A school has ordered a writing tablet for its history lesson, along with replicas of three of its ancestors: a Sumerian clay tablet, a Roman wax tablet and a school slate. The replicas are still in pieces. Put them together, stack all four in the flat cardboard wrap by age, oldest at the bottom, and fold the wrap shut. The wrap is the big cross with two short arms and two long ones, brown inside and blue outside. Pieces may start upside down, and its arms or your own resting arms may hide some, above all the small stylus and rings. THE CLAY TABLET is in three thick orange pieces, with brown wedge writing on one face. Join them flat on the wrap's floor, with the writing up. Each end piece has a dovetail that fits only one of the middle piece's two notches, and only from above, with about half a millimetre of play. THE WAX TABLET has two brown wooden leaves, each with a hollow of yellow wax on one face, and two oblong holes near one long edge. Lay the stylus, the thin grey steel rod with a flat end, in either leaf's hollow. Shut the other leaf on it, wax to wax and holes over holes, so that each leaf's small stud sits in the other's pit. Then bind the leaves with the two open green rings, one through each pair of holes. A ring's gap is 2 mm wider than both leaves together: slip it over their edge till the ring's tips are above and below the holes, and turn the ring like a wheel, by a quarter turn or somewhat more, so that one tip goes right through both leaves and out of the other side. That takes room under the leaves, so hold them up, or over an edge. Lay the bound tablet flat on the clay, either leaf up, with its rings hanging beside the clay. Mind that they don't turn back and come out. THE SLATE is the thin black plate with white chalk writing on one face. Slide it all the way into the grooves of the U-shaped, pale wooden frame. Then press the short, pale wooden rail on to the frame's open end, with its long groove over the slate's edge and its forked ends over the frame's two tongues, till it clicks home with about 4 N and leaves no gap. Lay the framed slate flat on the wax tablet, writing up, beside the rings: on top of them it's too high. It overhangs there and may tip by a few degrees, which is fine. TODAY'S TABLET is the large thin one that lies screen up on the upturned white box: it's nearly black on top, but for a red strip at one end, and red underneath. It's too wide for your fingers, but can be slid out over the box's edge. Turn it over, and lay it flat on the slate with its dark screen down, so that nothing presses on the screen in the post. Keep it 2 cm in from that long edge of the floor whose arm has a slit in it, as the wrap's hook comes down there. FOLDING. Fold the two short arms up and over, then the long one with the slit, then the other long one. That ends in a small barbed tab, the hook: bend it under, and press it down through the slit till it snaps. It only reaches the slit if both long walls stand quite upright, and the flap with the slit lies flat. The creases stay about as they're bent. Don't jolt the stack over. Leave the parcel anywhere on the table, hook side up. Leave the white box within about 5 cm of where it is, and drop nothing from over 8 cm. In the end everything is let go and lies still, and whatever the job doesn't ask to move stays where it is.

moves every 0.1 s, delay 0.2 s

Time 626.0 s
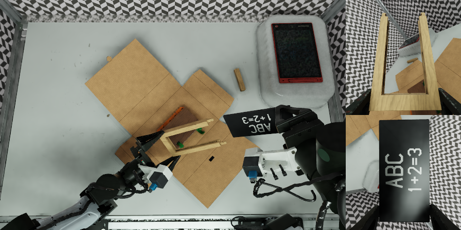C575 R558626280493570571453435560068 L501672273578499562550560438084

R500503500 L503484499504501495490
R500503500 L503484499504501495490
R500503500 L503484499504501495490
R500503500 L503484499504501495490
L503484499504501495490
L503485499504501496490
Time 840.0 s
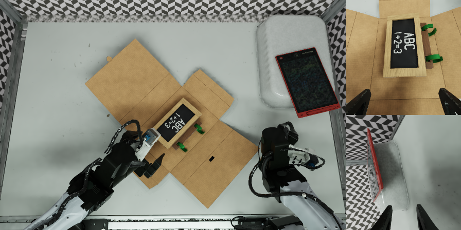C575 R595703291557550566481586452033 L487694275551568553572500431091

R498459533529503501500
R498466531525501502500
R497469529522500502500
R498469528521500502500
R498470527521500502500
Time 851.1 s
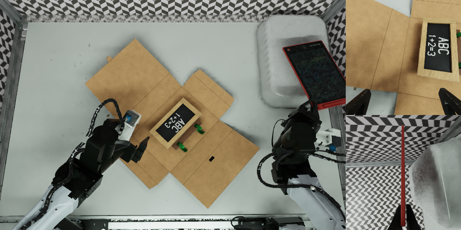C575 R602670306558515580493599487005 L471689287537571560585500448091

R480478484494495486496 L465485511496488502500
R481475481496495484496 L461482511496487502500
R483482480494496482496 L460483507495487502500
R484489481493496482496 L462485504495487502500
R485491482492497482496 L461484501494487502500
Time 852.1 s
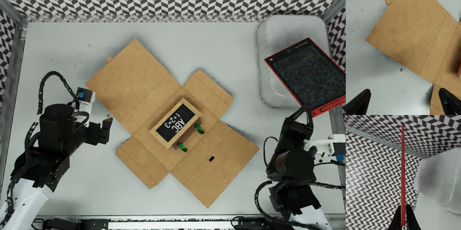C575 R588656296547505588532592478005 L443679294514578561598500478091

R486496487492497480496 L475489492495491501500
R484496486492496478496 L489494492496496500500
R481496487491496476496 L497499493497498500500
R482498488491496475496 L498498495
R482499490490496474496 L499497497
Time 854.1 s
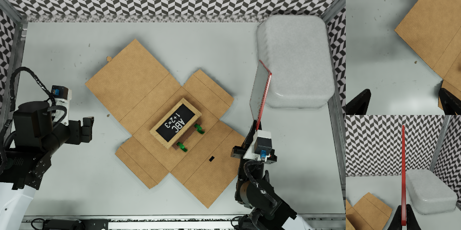C575 R554660287517504598597482484005 L434675291507582557599499489091

R471495499498495479496
R471496498498495479496
R470497498498495480496
R469499497498494480496
R469501496498494480496
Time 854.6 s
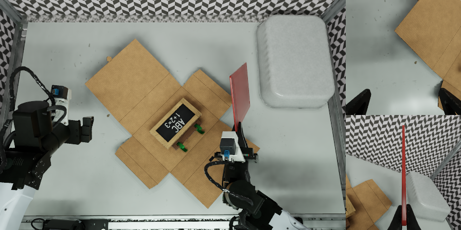C575 R542663286509507599587450495005 L434675291507581558599499489091

R469502495498494479496
R469503495499494479496
R468504494499495479496
R468505493500494479496
R468505492500494479496
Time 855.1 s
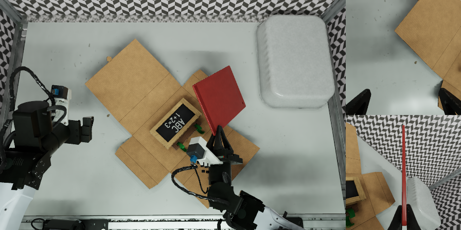C575 R530668284501511599566425508005 L434675291507581558599499489091

R469506491500494480496
R468507491500494480496
R468509489500494479496
R469512488500494478496
R470514486501494477496
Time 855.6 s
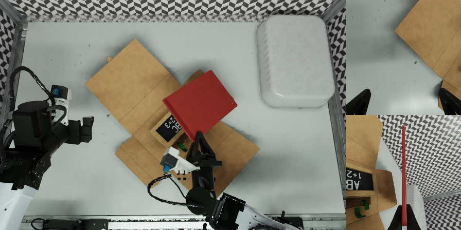C575 R517674280492514599538409516005 L434675291507581558599499489091

R471516486501494477496
R472517485501494478496
R475515486501495481496
R481512488502497484496
R488512491502499488496
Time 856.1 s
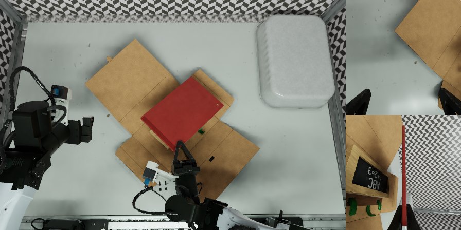C575 R505682275485518597507402519005 L434675291507581558599499489091

R493512494502500492496
R496510496502501496496
R496507496502501498496
R496504496503502500496
R496504496503502501496
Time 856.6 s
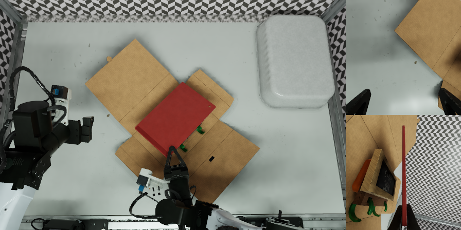C575 R501688272483521596491402520005 L434675291507581558599499489091

R496504496503502501496
R496503497502502502496
R497500497502502502496
R498498497502502503496
R498496497502502503496
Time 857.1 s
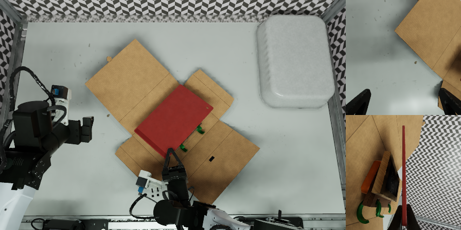C575 R500692272483521596488403519005 L434675291507581558599499489091

R498496498502502503496
R498496498502502503496
R498497498502502503496
R498496498502502504496
R499497498502502504496
R499497498502502503496
R499497498502502503496
R499498498502502503496
R499498498502502503496
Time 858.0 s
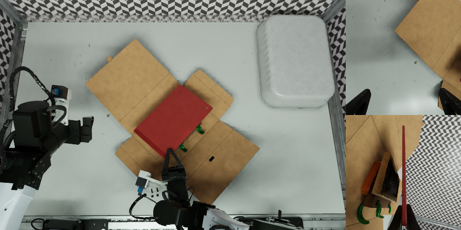C575 R500692272483521596488403519005 L434675291507581558599499489091

R499498498502502503496
R500498498502502503496
R500498498502502502496
R500498498502502502496
R500499498502503502496
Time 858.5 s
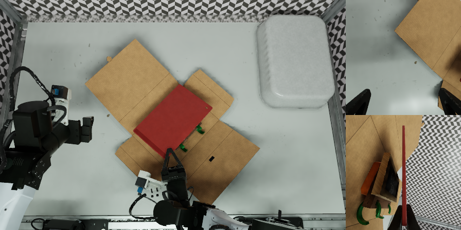C575 R500691272482520596489402518005 L434675291507581558599499489091

R500499498502503502496
R500498498502503503496
R500497498502503503496
R500496498502503503496
R500496498502503503496
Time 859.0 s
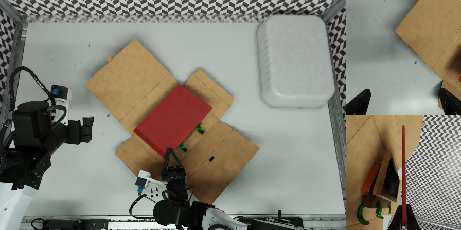C575 R500692272483520596488402518005 L434675291507581558599499489091

R500496498502502503496
R500497498502502503496
R500496498502502503496
R500497497501503503496
R500497497501502503496
R500497497501503503496
R500497498502503503496
R500496498502503503496
R500496498502502504496
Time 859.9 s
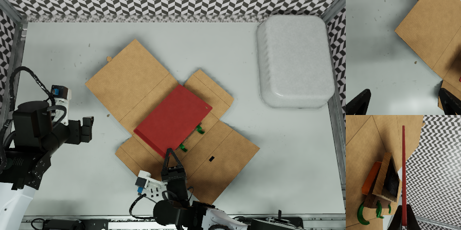C575 R500692272483520596487403518005 L434675291507581558599499489091

R500496498502502504496
R500496498502502504496
R500497498502503503496
R501497498501503503496
R501498498501502502496
R500498498501502502496
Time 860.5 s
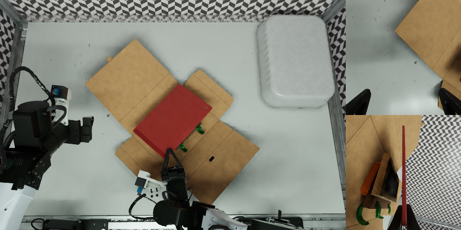C575 R500691272483520597489402518005 L434675291507581558599499489091

R500498498501502502496
R501503497503503503496
R502507497504503503496
R502508496504503503496
R504507497504503503496
R505505497504503503496
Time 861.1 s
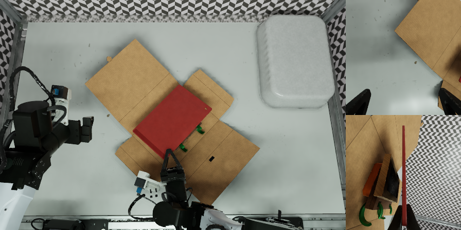C575 R499694271483518597489402516005 L434675291507581558599499489091

R505507497504503503496
R505505497503502502496
R504505497502502502496
R504505497
R504505497
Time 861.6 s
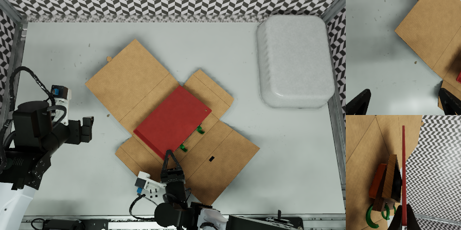C575 R499696271484515598492401514005 L434675291507581558599499489091

R504505497
R504503497
R504502498
R504503498
R504503497
